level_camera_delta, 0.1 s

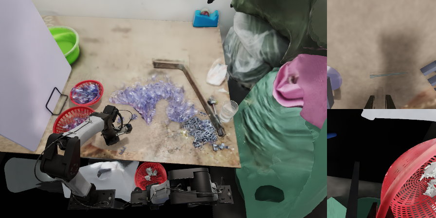R -40 1032 105, -4 98 21, -27 -21 94, 10. L -264 932 354, 0 100 0, 44 0 -90, 14. Camera 957, 1 86 51, 100 -1 0

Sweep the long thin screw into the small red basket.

R500500500500500500492 L500510501498502501499
